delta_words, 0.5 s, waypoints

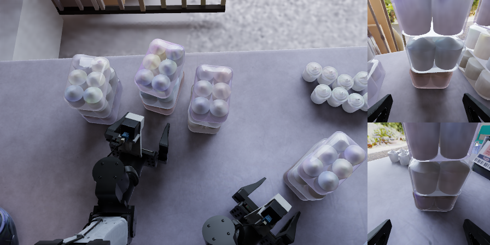R 183 718 63, 71 24 66, 68 0 -73, 94. L -101 715 234, 28 24 93, 96 -1 -28, 94. Camera 753, -2 95 31, 100 2 0

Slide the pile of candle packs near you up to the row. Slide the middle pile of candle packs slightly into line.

R right 43 down 4 away 28 tipaway 1 cw 2 open 1 L right 18 down 12 away 41 tipnear 1 cw 1 open 1
